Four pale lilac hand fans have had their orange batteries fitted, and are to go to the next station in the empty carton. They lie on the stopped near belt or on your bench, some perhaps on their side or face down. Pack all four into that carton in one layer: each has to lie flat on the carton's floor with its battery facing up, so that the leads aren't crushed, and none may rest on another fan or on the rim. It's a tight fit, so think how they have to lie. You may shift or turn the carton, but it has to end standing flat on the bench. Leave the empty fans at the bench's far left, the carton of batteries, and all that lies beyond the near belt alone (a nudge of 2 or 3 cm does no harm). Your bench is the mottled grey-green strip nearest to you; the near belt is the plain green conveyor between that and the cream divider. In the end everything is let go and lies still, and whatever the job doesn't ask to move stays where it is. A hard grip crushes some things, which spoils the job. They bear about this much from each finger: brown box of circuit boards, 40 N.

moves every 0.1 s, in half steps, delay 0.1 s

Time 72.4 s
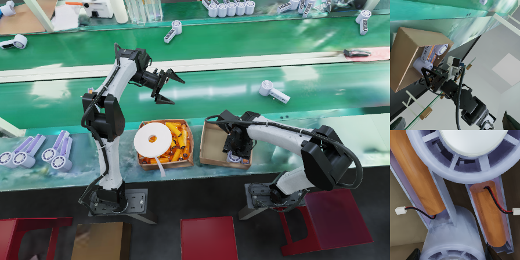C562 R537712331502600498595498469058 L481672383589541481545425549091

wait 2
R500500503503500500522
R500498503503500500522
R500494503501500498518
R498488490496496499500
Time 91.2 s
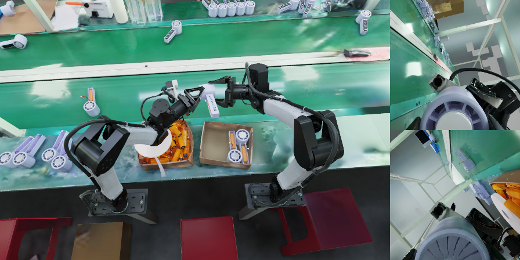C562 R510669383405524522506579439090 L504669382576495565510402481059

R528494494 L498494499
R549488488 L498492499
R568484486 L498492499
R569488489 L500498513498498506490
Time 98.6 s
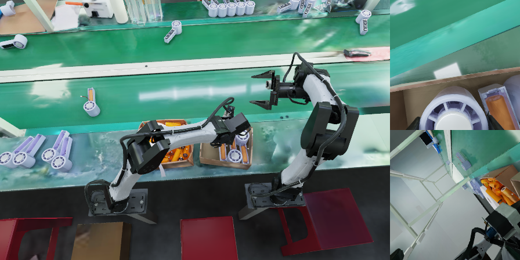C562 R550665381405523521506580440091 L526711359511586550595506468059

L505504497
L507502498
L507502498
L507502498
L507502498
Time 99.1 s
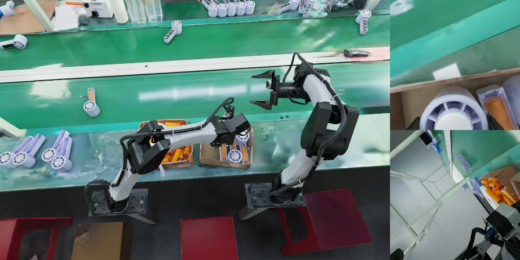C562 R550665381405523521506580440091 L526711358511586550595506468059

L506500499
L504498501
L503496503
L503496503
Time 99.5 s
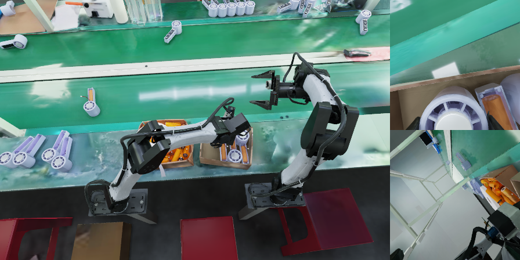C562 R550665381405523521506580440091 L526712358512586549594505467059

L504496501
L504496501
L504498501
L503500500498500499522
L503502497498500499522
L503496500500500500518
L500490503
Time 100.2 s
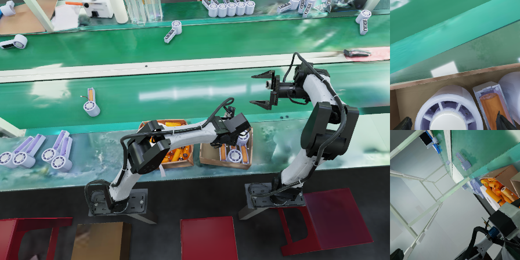C562 R550665381405523521506580440091 L527712358513587548594504467079

L502482504
L503472505
L503464505
L502458507
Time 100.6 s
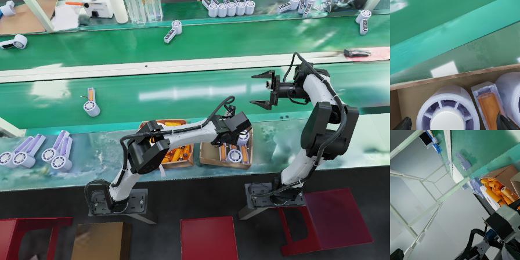C562 R550665381405523521506580440091 L527709358513587547594504467079

L502448504
L502438504
L488430511502496501500
L476426517499496504500
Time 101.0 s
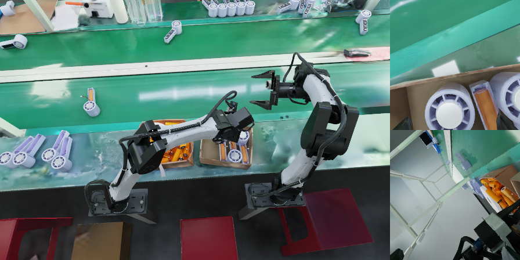C562 R550665381405523521506580440091 L527702358511588546594506467079

L456432529495494506500
L440436542495492506500
L428446550494490508500
L424448549495490506500
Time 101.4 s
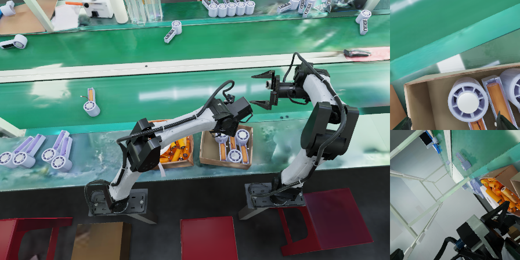C562 R550665381405523521506580440091 L519696361503591541595511469079

L426448546496490505500
L421448544495492506500
L438446535497494503500
L438446535497494500509
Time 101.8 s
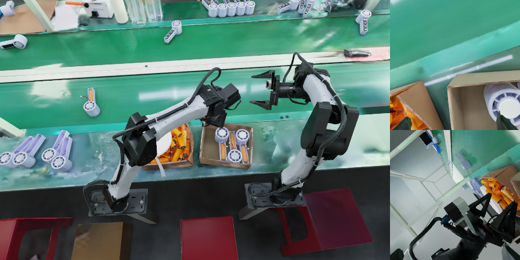C562 R550665381405523521506580440091 L507693368495594535595515474079

L431450534497492500509
L420450538494490501505
L433450531498492499500
L435448532500492497500
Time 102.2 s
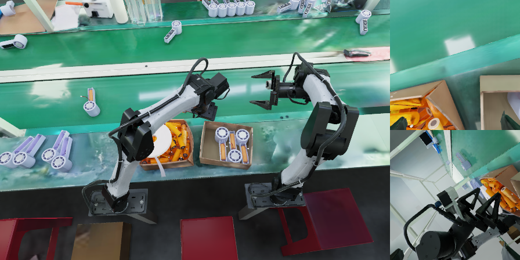C562 R550665381405523521506580440091 L496692374490595529596516478088

L429452527498494499500
L417450533496492499500
L429450527498492499500
L432450527500492497500
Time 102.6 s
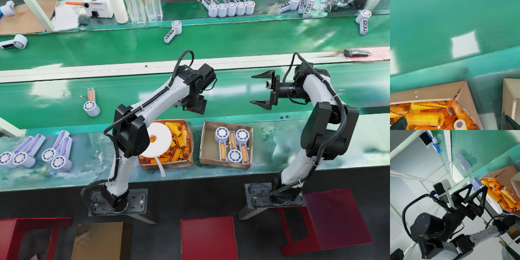C562 R550665381405523521506580440091 L485690379487597523597517482088

L429456524500492497500
L416458527497490497500
L428458521500492497500
L430456520501492496500
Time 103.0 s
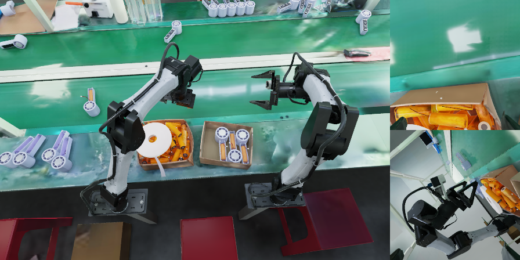C562 R550665381405523521506580440091 L474689383486597517598517486088

L428458519499494494500
L414458523498492496500
L428458519501492496500
L430462520504492495500
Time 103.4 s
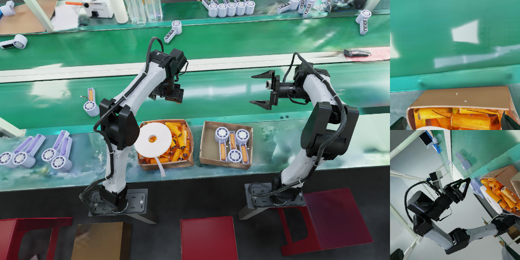C562 R550665381405523521506580440091 L462688387486598513598515491088

L430468520502492494500
L416468524502490494500
L430466520504492495500
L429472514504494495500
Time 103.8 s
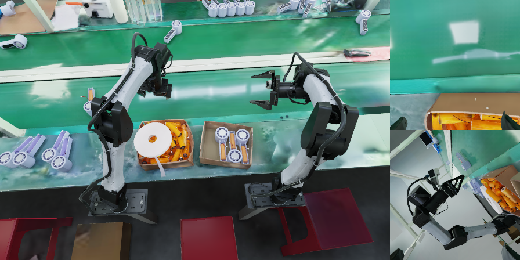C562 R550665381405523521506580440091 L450688392488599511599513496088

L427476510501494496500
L414480510499492494500
L427480507501492496500
L429482504500492497500
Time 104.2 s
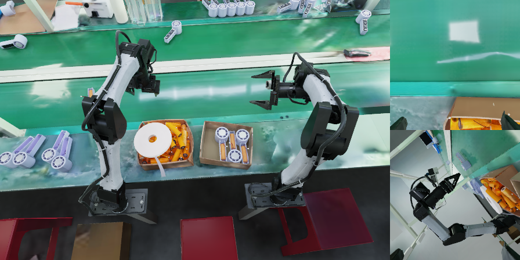C562 R550665381405523521506580440091 L438688394490599509599510501088

L428484500500494497500
L417486504501492496500
L426488502500492497500
L429492499500494497500
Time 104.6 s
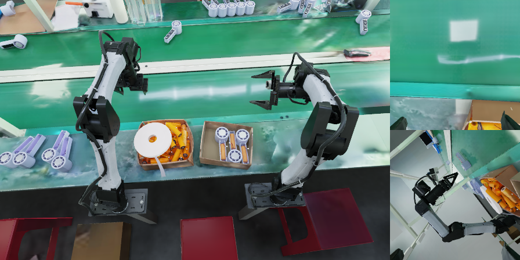C562 R550665381405523521506580440091 L426688395491599507599508506088

L429496499498494496500
L416500499499492494500
L429500499500492497500
L429504502500494497500
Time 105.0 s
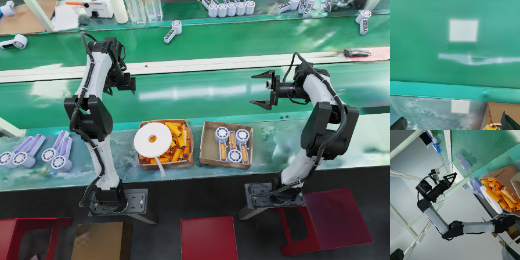C562 R550665381405523521506580440091 L414688395493600507599506512088

L429510504501494496500
L418514505504492495500
L429512504503494497500
L430516497500494497500
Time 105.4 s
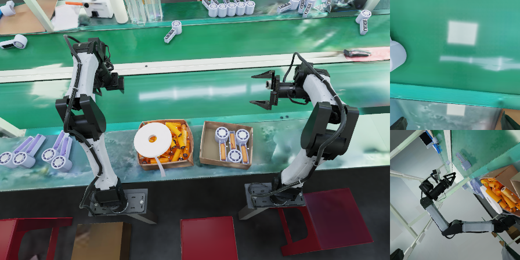C562 R550665381405523521506580440091 L402689397495599509599503516088

L430522497500496497500
L417526497503494497500
L433522494500494497500
L435528488498494496500
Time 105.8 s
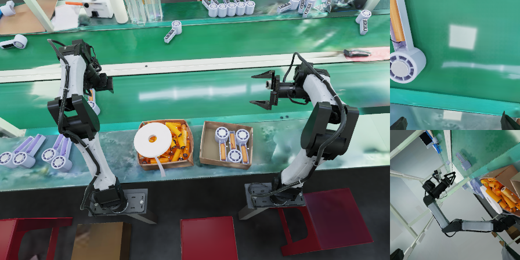C562 R550665381405523521506580440091 L390690397495599513598502520088

L435534488498494496500
L429536489500494497500
L434536483497494497500
L451540484495496496500
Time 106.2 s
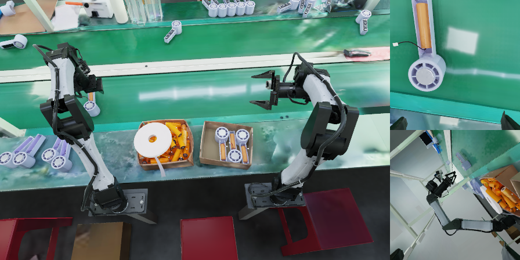C562 R550665381405523521506580440091 L379693398495599516597501524088

L466542485495498496500
L475540487495498496500
L479538485495498496500
L481534485495498496500
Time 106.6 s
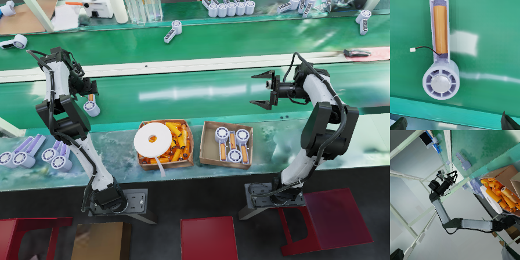C562 R550665381405523521506580440091 L374697398495598517597500525088

L483532483493498496500
L483530483493498496500
L483530486494498498500
L482528488
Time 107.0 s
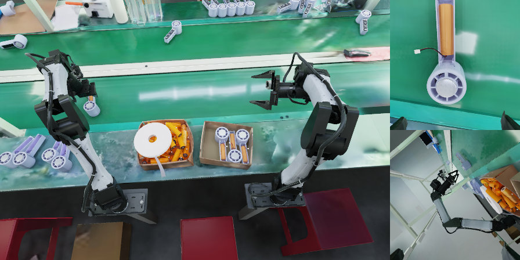C562 R550665381405523521506580440091 L372699398495598517597500525088

L486524486495496496500
L493524484495496496500
L495522483494498495500
L498518483493498496500
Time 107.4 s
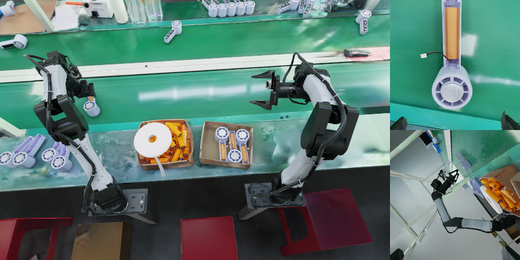C562 R550665381405523521506580440091 L370700398495598518597500525088

L497514485494498498500
L497514485494498498500
L497514485494498498500
L498510490
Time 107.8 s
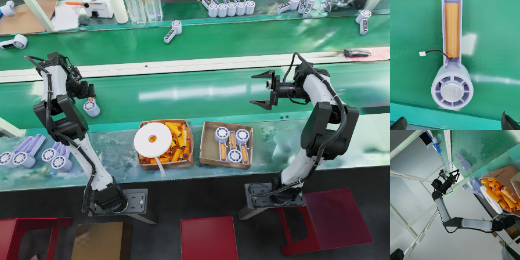C562 R550665381405523521506580440091 L370701397496598517597500526088

L499506494
L503504497
L501504498
hold
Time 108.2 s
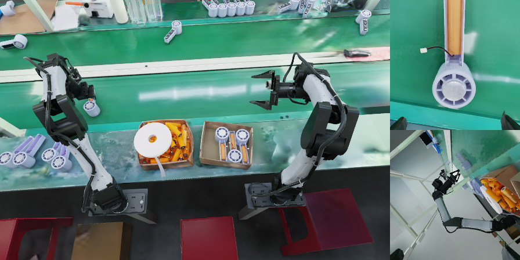C562 R550665381405523521506580440091 L370702396496599516596500526088

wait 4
L499520502
L499536502
L497534503
L498530506
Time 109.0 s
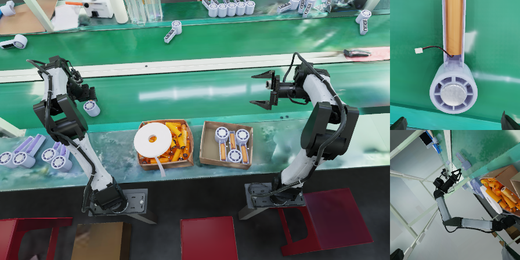C562 R550665381405523521506580440091 L370707395497599514596499526088

L495526509
L495526509
L496524507
L496520507
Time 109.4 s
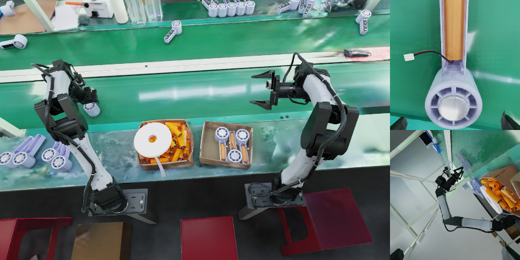C562 R550665381405523521506580440091 L370711396497599514596499526088

L496516507
L498514509
L498516509
L498514509
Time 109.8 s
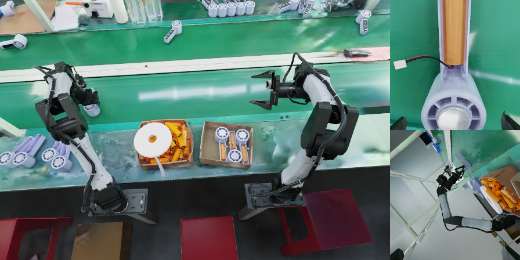C562 R550665381405523521506580440091 L370714396497599514596499526088

L498512509
L498506509
L498502509
L498498506
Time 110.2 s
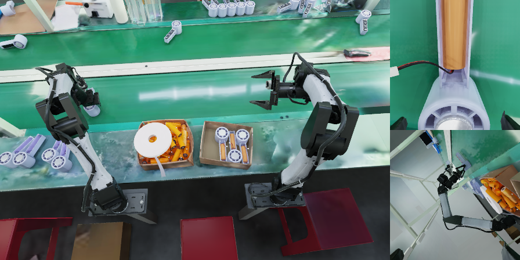C562 R550665381405523521506580440091 L370716396497599514596499526088

L498498506
L499498504
L499496504
L500496503
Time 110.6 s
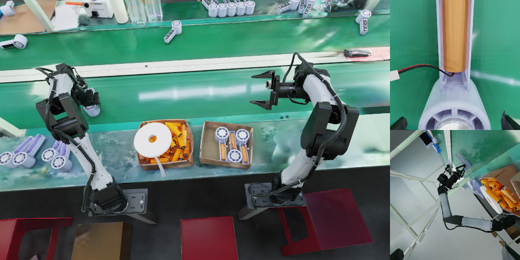C562 R550665381405523521506580440091 L369716397497599515596499526088

L500496503
hold
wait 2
L499496502502502501460
L499496502502502501460
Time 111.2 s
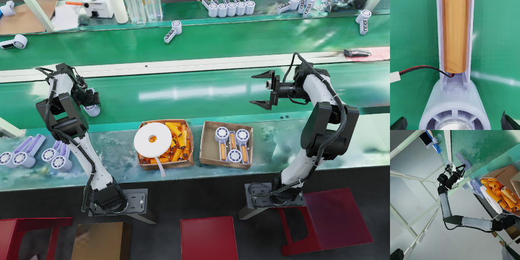C562 R550665381405523521506580440091 L369716397497599515596499526067

L500498500502500501460
L500498500502500501460
L500488500500500500460
L498478499500500500460
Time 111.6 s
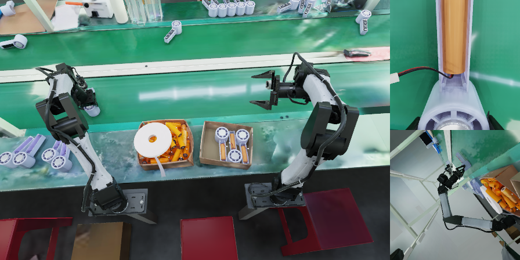C562 R550665381405523521506580440091 L369716397497599516597499526059

L500456500
L499434504
L505414519509502505490
L508402535516502508490
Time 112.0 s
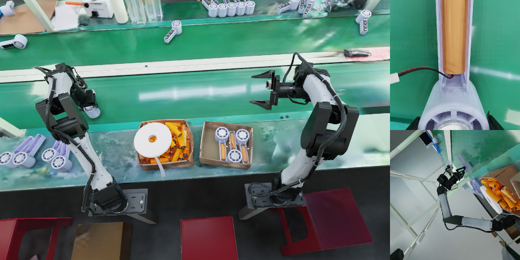C562 R550665381405523521506580440091 L370712395499599512596498526059

L532392539521502509490
L560376546522504511490
L586358552528504510490
L561372545528500510490
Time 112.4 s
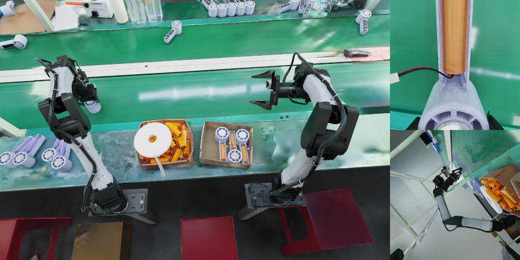C562 R550665381405523521506580440091 L378704399497599514598500522059

L564370539529498508490
L577376529526496506490
L592372526527496504490
L601374525529498503490
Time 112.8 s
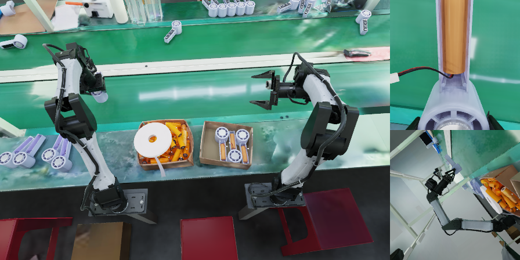C562 R550665381405523521506580440091 L391693404494598521598502520059

L592378521529498503490
L580388513527496502490
L548410508522494502490
L552414503520494501490
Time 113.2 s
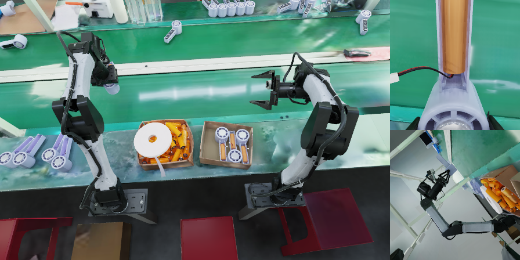C562 R550665381405523521506580440091 L406683406495596528599500517059

L558412501521494499490
L575404499523496498490
L560408500523496498490
L559408497523496498490
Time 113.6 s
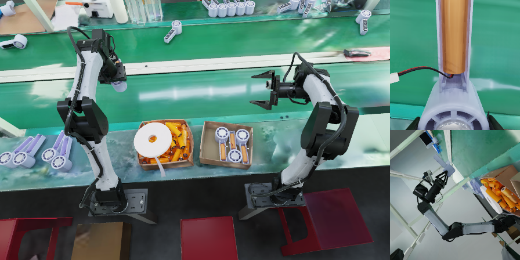C562 R550665381405523521506580440091 L416679406496595530599499516059

L563412492523496498490
L573412490521496496490
L560418490521498496490
L559420488519496495490
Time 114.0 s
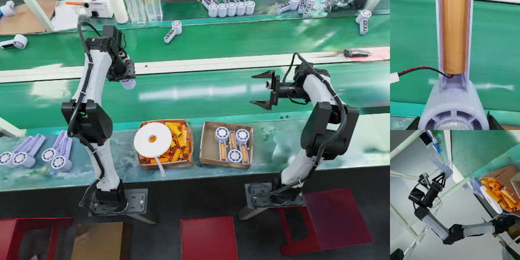C562 R550665381405523521506580440091 L427675405497594533599498514059

L561420482519496495490
L573420480521496494490
L559424484519496492490
L557426477516496493490
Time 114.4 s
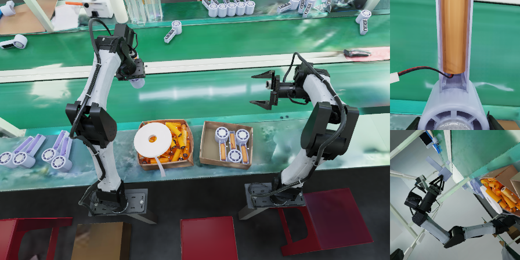C562 R550665381405523521506580440091 L438671403499593536599496512059

L560430474516496493490
L571428470516496493490
L559430476516496493490
L557432471516496493490
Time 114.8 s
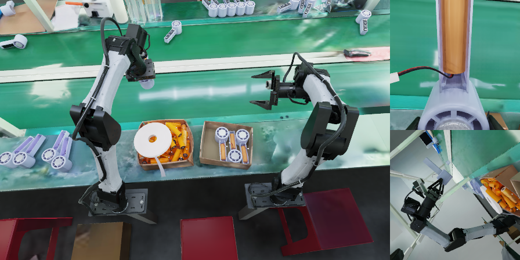C562 R550665381405523521506580440091 L449669399501593536599495511059

L558434470518494491490
L567432462516496490490
L553438466515496491490
L550448464511496493490
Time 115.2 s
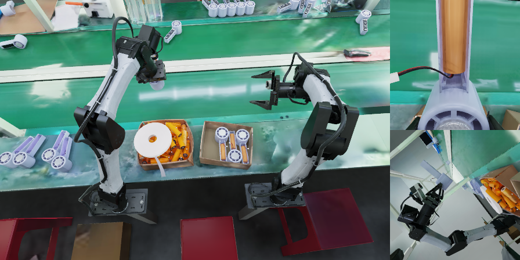C562 R550665381405523521506580440091 L460666395504592538599492509059

L551454459509494492490
L564454454509496492490
L549452462509496492490
L545456457508496494490
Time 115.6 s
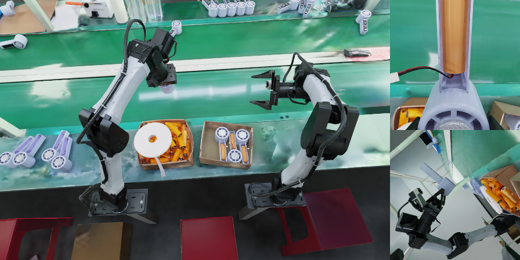C562 R550665381405523521506580440091 L471666389506593537599491507059

L547458455509494492490
L557458449509494492490
L544460456508496491490
L539466452505494494490
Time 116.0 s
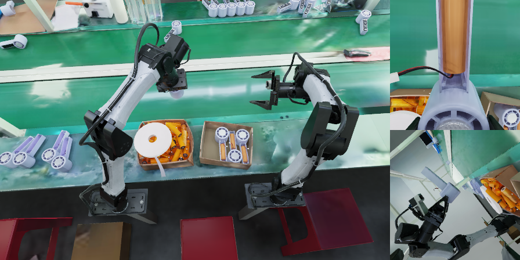C562 R550665381405523521506580440091 L481665382508593537599489506059

L540472448504494495490
L549476440504494495490
L539476452504496495490
L532482451501494496490
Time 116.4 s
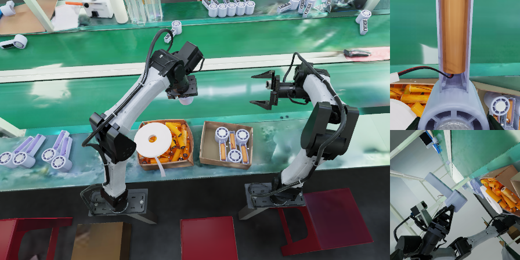C562 R550665381405523521506580440091 L490666374509593535599489505059

L533486447503494497490
L541492440501494498490
L533488450
L529490452501494498490
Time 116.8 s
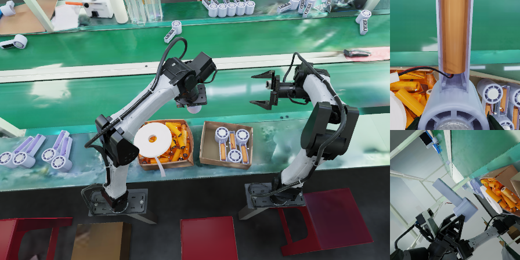C562 R550665381405523521506580440091 L497668366509594533599489503059

L527500447500494500490
L535508438499494504490
L528502450
L528508453500494503490
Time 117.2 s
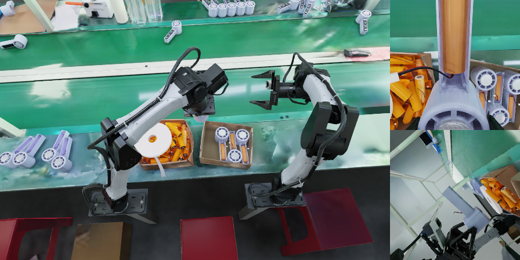C562 R550665381405523521506580440091 L503670356508595531600491503059

L526522452499494504490
L530534442498494509490
L524526455499496507490
L524532458499494507490
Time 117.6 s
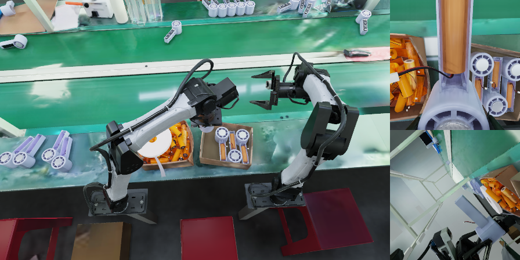C562 R550665381405523521506580440091 L509674347506596529600493502059

L520542457500494510490
L521550452498494512490
L521542458501496508490
L516536471502494507490
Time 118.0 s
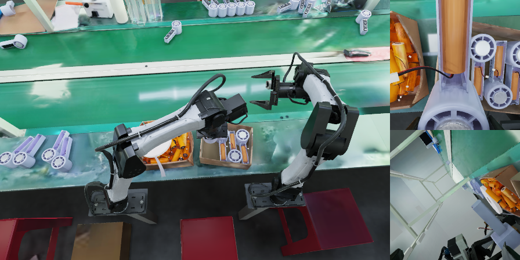C562 R550665381405523521506580440091 L512680339501597526600499501059

L508532484503494505490
L507534488503494505490
L504532488503496505490
L503526490503496505490
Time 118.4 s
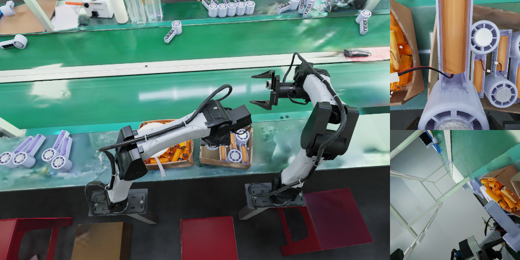C562 R550665381405523521506580440091 L513685336499597526600500502059

L504522493503496505490
L505518494505496504490
L504516495505496504490
L503518497505498504490
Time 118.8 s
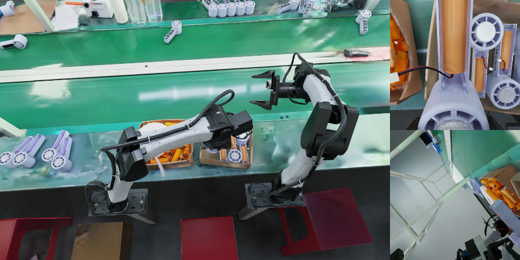C562 R550665381405523521506580440091 L514688335498597526600501502059

L502520501
L499516502
L499510502
hold
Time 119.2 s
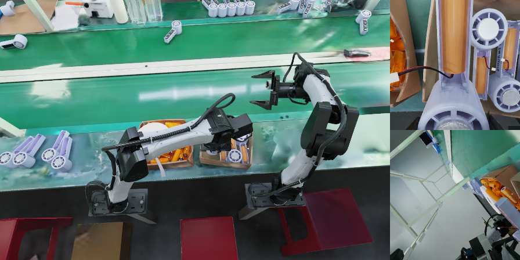C562 R550665381405523521506580440091 L514691334497597526600502502059

hold
hold
hold
hold
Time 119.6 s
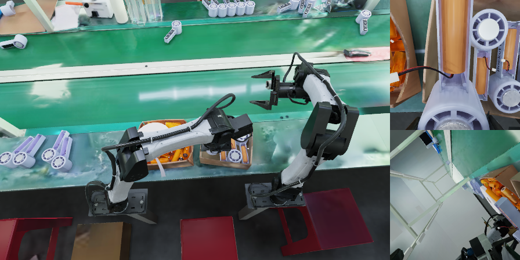C562 R550665381405523521506580440091 L514691335497596527600502503059

hold
hold
hold
hold
